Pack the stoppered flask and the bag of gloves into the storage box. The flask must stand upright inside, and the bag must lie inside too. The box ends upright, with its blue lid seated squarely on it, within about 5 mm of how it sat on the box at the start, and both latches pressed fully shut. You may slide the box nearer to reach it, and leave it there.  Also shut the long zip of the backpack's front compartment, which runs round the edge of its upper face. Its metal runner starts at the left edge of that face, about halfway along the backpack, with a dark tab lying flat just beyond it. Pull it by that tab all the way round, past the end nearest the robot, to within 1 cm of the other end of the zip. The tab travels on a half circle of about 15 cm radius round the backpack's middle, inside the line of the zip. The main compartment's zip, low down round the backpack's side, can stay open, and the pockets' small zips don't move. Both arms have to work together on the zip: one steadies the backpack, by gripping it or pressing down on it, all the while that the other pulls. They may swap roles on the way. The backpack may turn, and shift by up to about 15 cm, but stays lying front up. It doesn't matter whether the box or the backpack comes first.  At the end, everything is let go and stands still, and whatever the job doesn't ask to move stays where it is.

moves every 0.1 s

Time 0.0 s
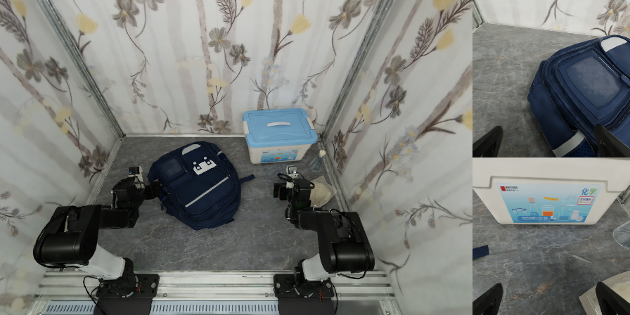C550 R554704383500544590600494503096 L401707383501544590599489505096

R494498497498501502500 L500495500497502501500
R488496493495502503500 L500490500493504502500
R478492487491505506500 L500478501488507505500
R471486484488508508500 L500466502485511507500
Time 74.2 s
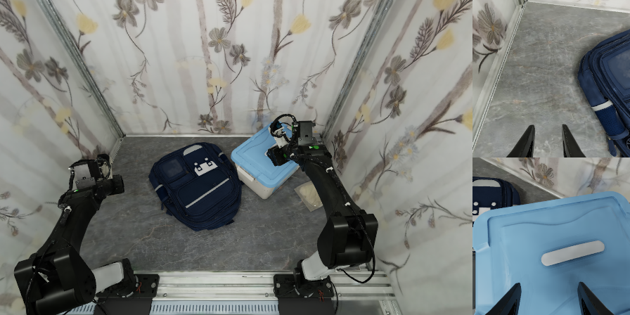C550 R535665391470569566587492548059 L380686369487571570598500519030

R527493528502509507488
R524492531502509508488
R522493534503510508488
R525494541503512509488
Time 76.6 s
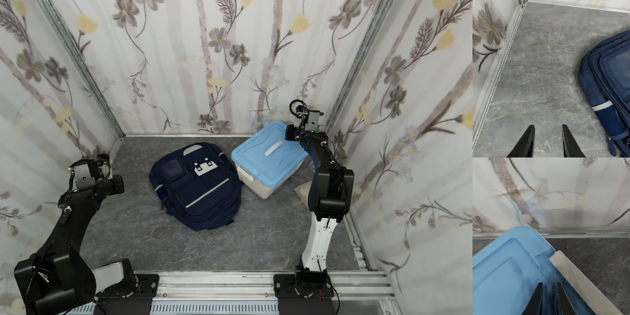C550 R560677434487559580599515505026 L380686369487571570598500519030

R508513504499501500540
R506515501497501500540
R503516498495501500540
R503516496494501500529
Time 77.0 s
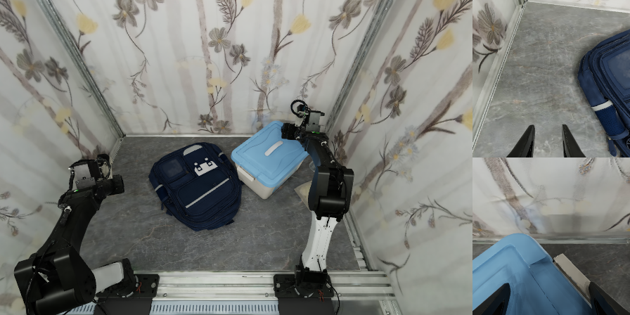C550 R561677436487556582599515505085 L380686369487571570598500519030

R502514495494501500513
R501513494494501500505
R500512495495501500500
R500511495495501501500
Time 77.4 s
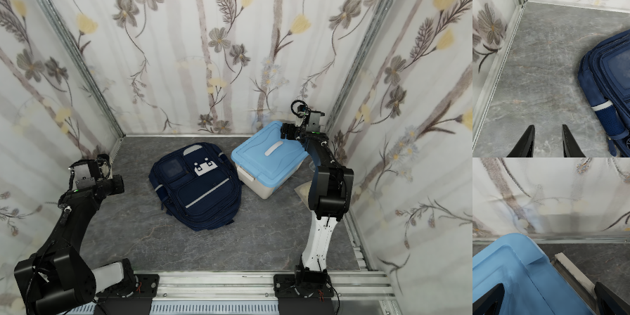C550 R562678436489556582599514504093 L380686369487571570598500519030

R499511495495500501500
R502510497495500501500
R505509498496500501500
R505494498496500501500
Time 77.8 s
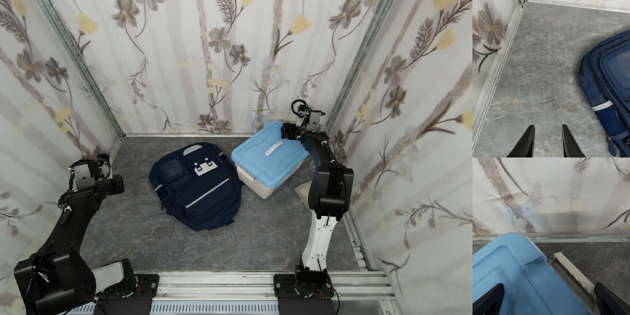C550 R563678436489558581599514503093 L380686369487571570598500519030

R503478498497500501500
R499462498
R497447500
R495447503506498500500
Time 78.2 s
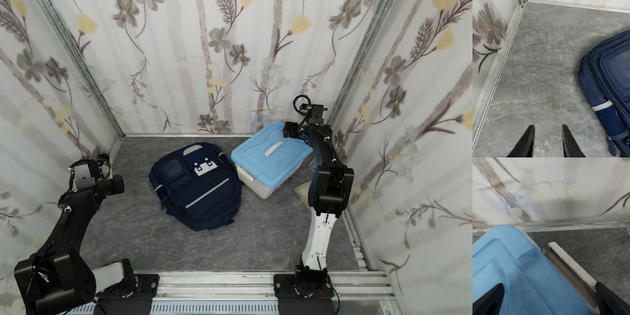C550 R564677434489568572599516499093 L380686369487571570598500519030

R495449506511498499500
R495458507513497499500
R496459510514497499500
R496456513516497498500
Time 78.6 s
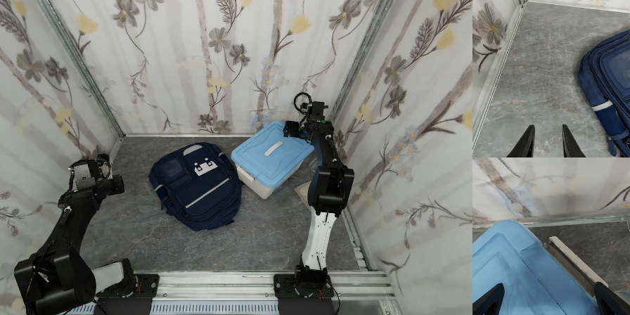C550 R564677432489571569599517499093 L380686369487571570598500519030

R497455515517498498500
R497455515517498498500
R497456514517498498500
R498460512515498498500
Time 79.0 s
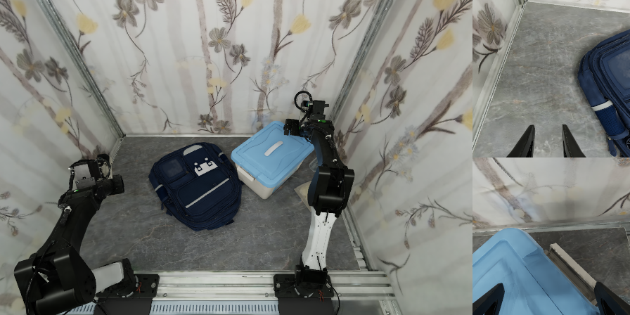C550 R564673434489568573599516499093 L380686369487571570598500519030

R498466509512498499500
R499474506509499499500
R499485504506499499500
R499497501
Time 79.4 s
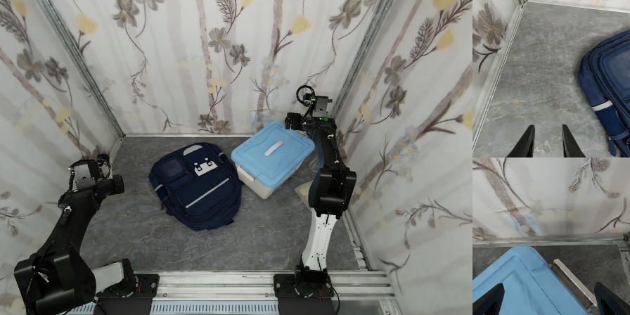C550 R564664436490560580599515502093 L380686369487571570598500519030

R499505500
R499509499
R500510498497500501500
R500510498497500501500
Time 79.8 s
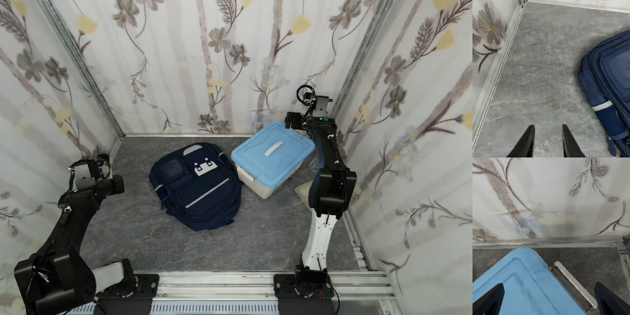C550 R564664436489559580599514502093 L380686369487571570598500519030

R500509499
R499507499
R500505499
R500505499
R500505499
R497504494498504499496
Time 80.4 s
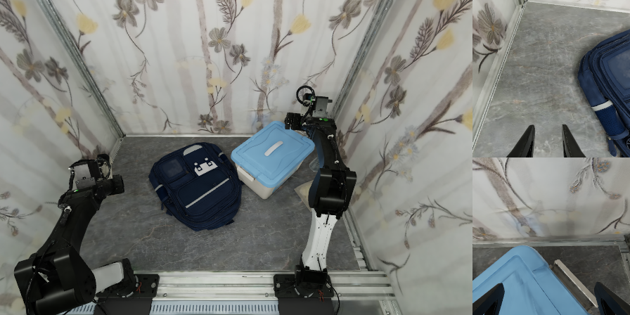C550 R564665436489560579599515502093 L380686369487571570598500519030

R494503488498508499500
R489498479499515497488
R484484474503520496489
R483472471506525494488
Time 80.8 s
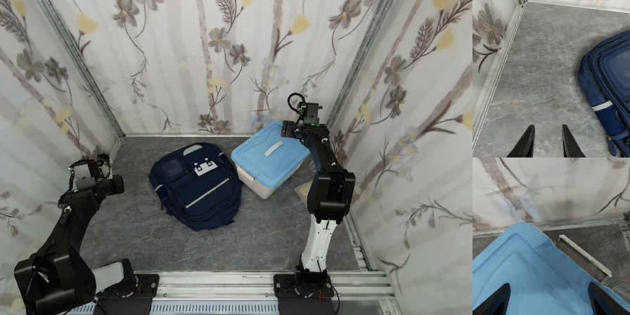C550 R560672429496567574599513494080 L380686369487571570598500519030

R487469472507528494488
R492473472507531494488
R496482470505532494488
R497488468503533494488
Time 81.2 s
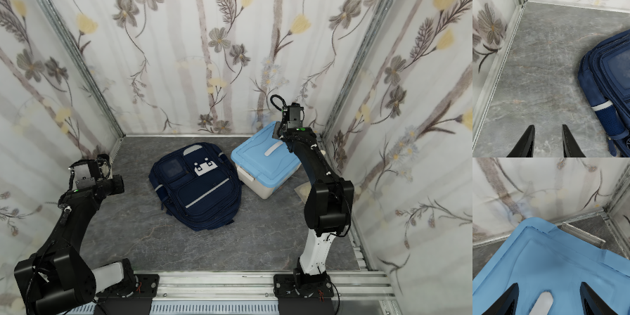C550 R551665420516563576596507474063 L380686369487571570598500519030

R497489465502534494488
R494493466502534493488
R494496470502532493488
R499493479503527494490
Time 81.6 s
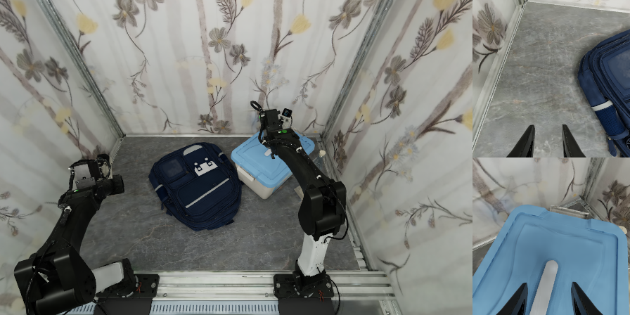C550 R543664410539562568586502448044 L380686369487571570598500519030

R502500489503523494494
R503509495501519494500
R499514497500516494500
R496511499500513495500
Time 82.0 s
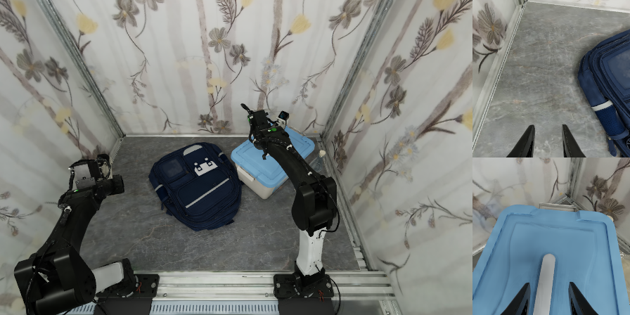C550 R541666408550561561577500436040 L380686369487571570598500519030

R497506499501511495500
R499503499501510495500
R499503499501510495500
R498505499501509495500
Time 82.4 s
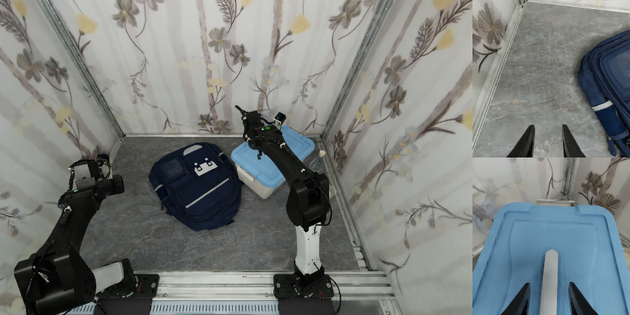C550 R539668408554561558573501431040 L380686369487571570598500519030

R498506499500508495500
R500505498500507495500
R502501499501505495500
R503499499501504495500
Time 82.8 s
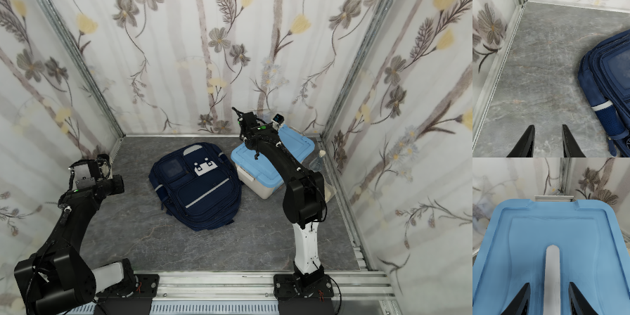C550 R538669408556561556570500429040 L380686369487571570598500519030

R503499500501504494500
R503499500501503495500
R503499500501503495500
R502500500500502496500
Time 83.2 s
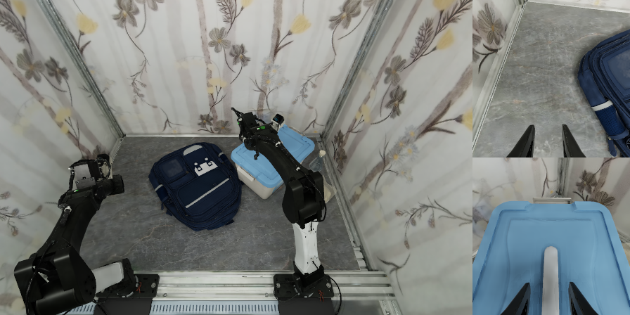C550 R539669408559559555569499428040 L380686369487571570598500519030

R502500500500502497500
hold
hold
hold
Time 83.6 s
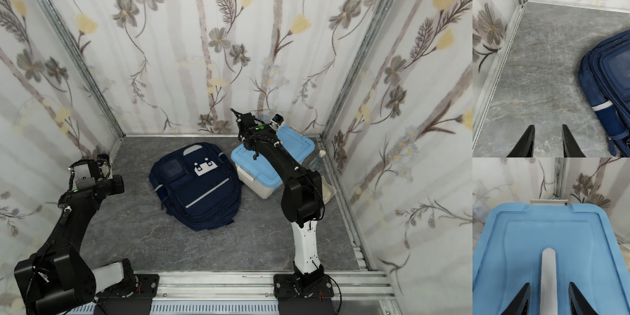C550 R539669408561558554568497427040 L380686369487571570598500519030

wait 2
R499507501
R499514501
R499513501
R499516500
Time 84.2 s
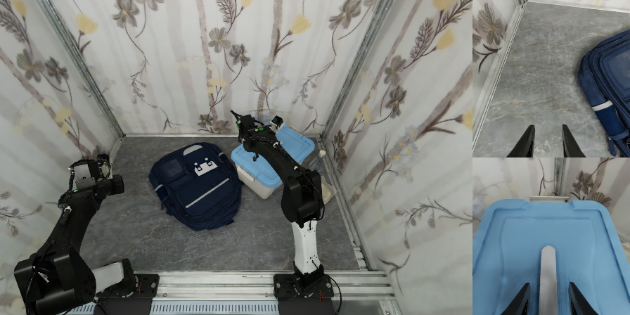C550 R539672408561558554568497427040 L380686369487571570598500519030

R499514500
R499516500
R499511500
R499506501
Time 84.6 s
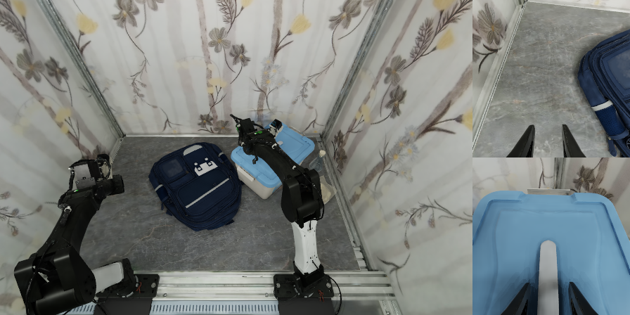C550 R539676408561558553568496427040 L380686369487571570598500519030

R499506500
R499509499
R499510499
R499507499
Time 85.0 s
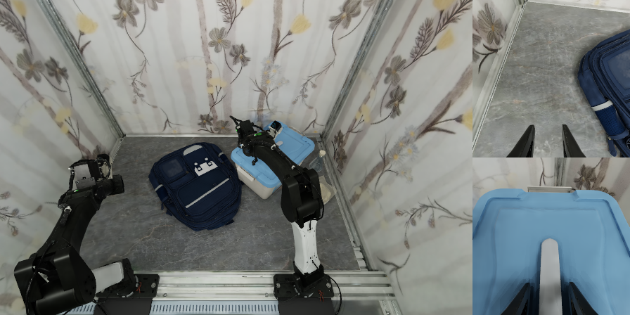C550 R539678409562557554567497426040 L380686369487571570598500519030

R499506498
R499506497
R499506497498499501492
R499506496498498501492
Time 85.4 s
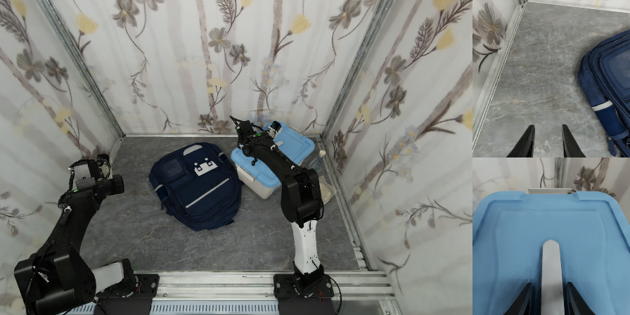C550 R539678409562556555567498426035 L380686369487571570598500519030

R499506496498498501484
R500506496498498501484
R500505496497499501484
R498505498497498502487
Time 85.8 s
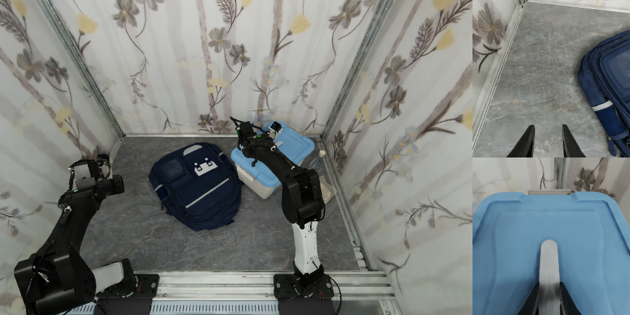C550 R539678409562555555567499426020 L380686369487571570598500519030

R498505498497498502492
R499505498497499502492
R499504498497499501492
R499504498497499501490
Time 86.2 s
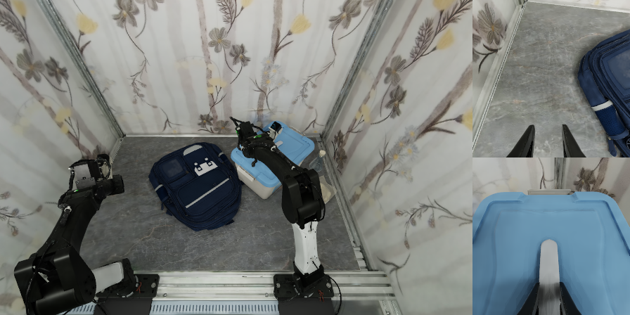C550 R539678409562555556567499426020 L380686369487571570598500519030

R499504498497499501490
R499504498497499501490
R499504498497499501490
R499504498497499501490
R499504498497499501490
R499504498
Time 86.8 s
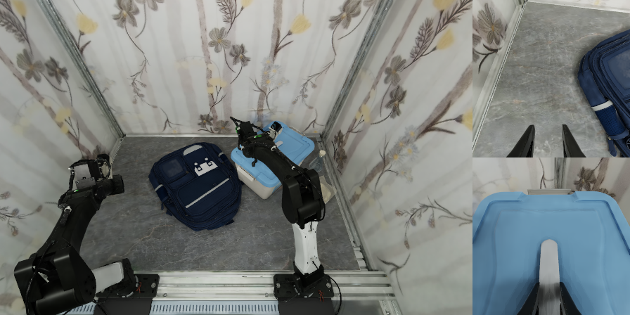C550 R539678409562555555567499426020 L380686369487571570598500519030

R499504498
R499504499
R499504499
R499503499
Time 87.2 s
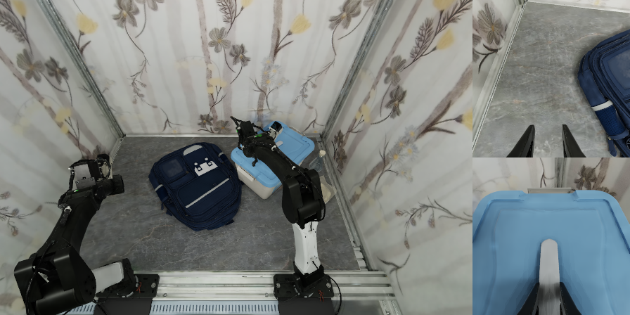C550 R539678409561556555567499426020 L380686369487571570598500519030

R499503499
R499503499
R499500499
R500497499
R500494499
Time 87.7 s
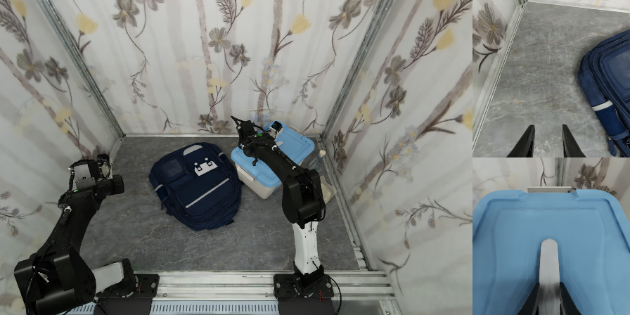C550 R539678408561558555568499426020 L380686369487571570598500519030

R500491500
R500489500
R500487500
R500489501502500497490
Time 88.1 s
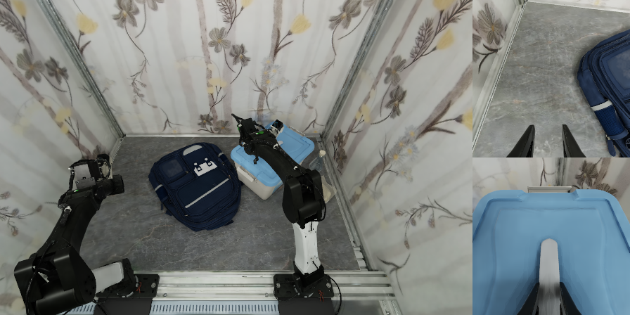C550 R539676408559561554568499427020 L380686369487571570598500519030

R500491502503501496490
R500492503503501496490
R500491503503501496490
R500492503503501496490
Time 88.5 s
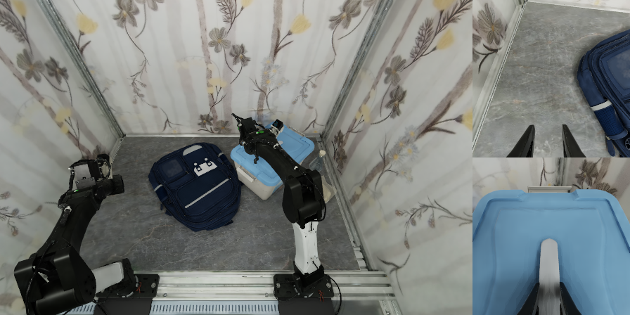C550 R539676407558561553568498427020 L380686369487571570598500519030

R501492503504501495490
R501493503504501495490
R500493503504501496490
R500493503503501496490
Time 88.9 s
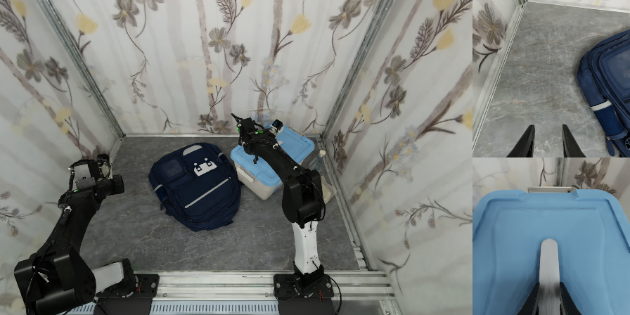C550 R539676407560560553568497427020 L380686369487571570598500519030

R500493503503500497490
R500493503503500499490
R501493503504500500490
R500493503504501500490
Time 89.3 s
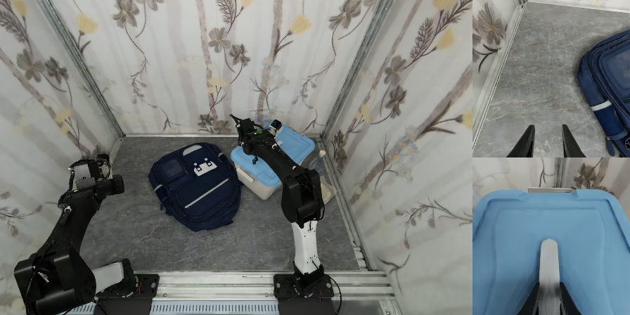C550 R539676407561559553568496427020 L380686369487571570598500519030

R501493503504501500490
R501493503503501500490
R501494503503501500490
R501494502503500500490
R501493503503500500490
R501492503504501500490
R501491503505501501490
R502490503505501501490
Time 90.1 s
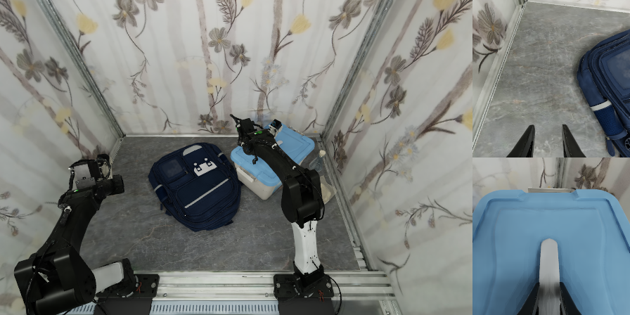C550 R539676408561559553569495427020 L380686369487571570598500519030

R502488504506501501490
R502486504506501501490
R502483503506502501490
R502481503506502501490
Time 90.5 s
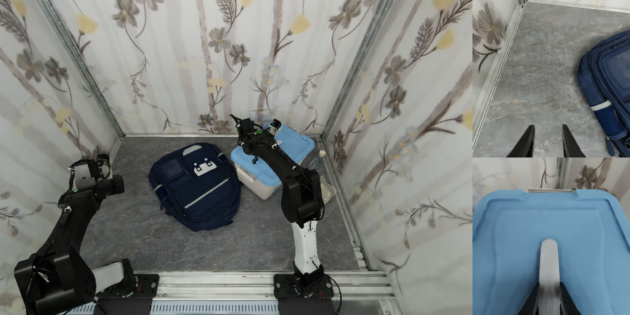C550 R539676408560559554569495428020 L380686369487571570598500519030

R502478503506502501490
R502476503506502502490
R503480503506502502490
R504485502505503501490
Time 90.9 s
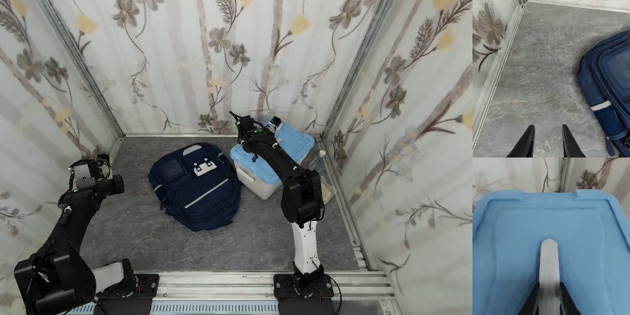C550 R538673408560558555570496429020 L380686369487571570598500519030

R505488501505503501490
R505488501505503501490
R506488502505503502490
R506488502506504502490
R506488502506504502490
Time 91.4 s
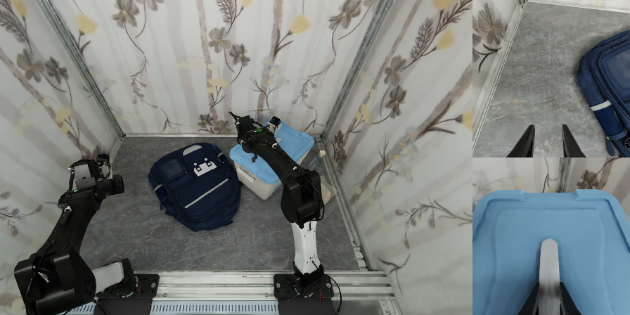C550 R538673408560558555570495429020 L380686369487571570598500519030

R506489502505503502490
R506490502504503501490
R504491501504502501490
R503492500503502500490
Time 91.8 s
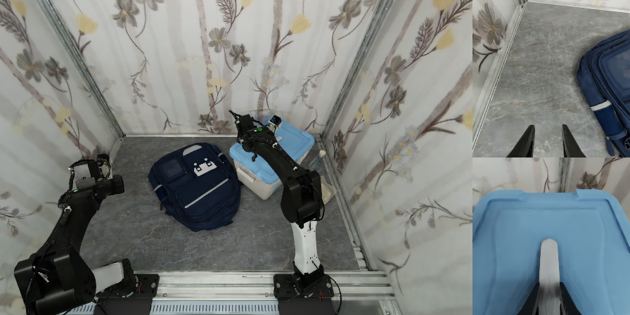C550 R538671409560557556569498428020 L380686369487571570598500519030

R503496500
R502496499
R501497499
R501497499
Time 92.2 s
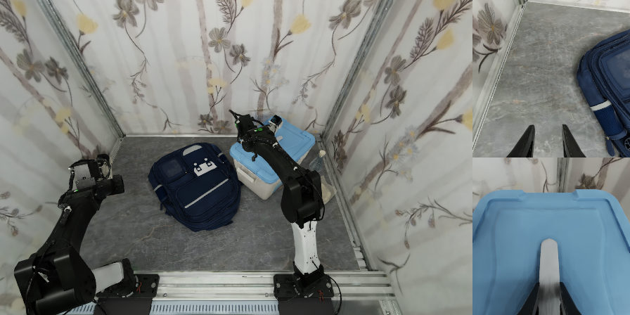C550 R538670409561557556568499427020 L380686369487571570598500519030

R501498499
hold
hold
hold
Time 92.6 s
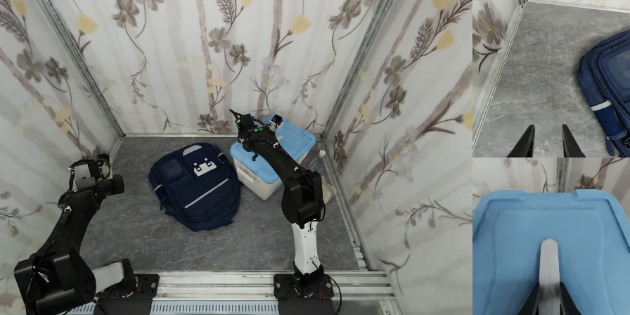C550 R538670409561556556568499427020 L380686369487571570598500519030

hold
R500494500
R500487500
R492476498499497500490
R484472495498494500490
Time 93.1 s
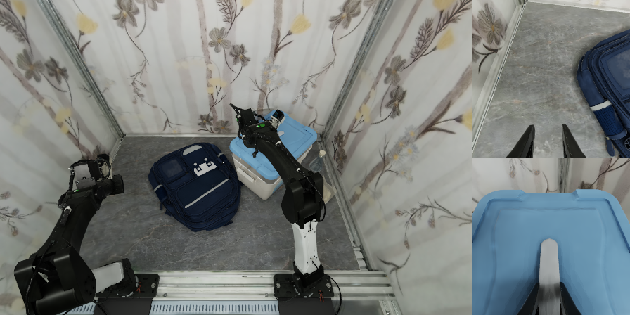C550 R538663409560555558568502427020 L380686369487571570598500519030

R471486490496489499490
R459503486494485497490
R449516483492481497490
R460517487493485498490
